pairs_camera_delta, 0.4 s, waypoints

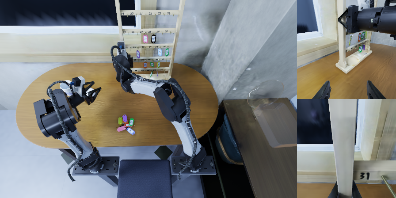R -133 -251 873, -6 -82 56, 100 -3 6, 14. L -270 -65 840, 69 -59 42, 73 57 -39, 55. Camera 835, 2 -55 -83

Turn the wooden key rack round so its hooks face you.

R: position x=+2 y=+0 z=+0 rotation rx=+0.0 ry=+0.2 rz=+0.2 grip=-14 | L: position x=+0 y=+0 z=+0 rotation rx=-0.1 ry=+0.1 rz=+0.0 grip=+1
